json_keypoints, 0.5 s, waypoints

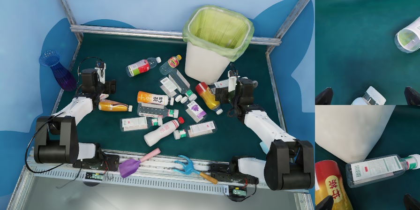R 363 -269 115, 79 5 -61, 13 -99 9, 90. L 370 323 103, 80 1 -60, -4 -100 -7, 90. Camera -148 26 890, 46 3 -89, 8 -100 1
{"right": {"points": [268.0, -275.0, 187.7, 355.7, -214.9, 109.4, 370.1, -323.5, 119.6]}, "left": {"points": [274.1, 322.0, 174.6, 367.8, 268.1, 98.8, 372.2, 377.8, 106.2]}}

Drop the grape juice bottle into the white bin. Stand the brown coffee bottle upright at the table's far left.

{"right": {"points": [261.2, -218.8, 218.4, 295.9, -158.4, 106.2, 341.1, -257.6, 120.7]}, "left": {"points": [270.7, 319.8, 203.1, 323.0, 260.0, 97.6, 370.0, 355.9, 123.9]}}
